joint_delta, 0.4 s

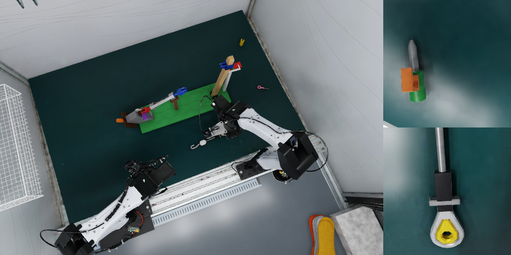R joints 22 80 46 -57 -2 -69, 192 -221 49, -1 3 -100, 100 2 -1, 5. L joints -67 69 44 -63 -14 -101, 107 156 73, 23 7 -97, 56 -83 8, 39. Camera 9 12 1093, 23 -8 -97, -34 -94 0

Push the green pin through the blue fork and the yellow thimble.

R500500500500500500501 L522489496438512459499
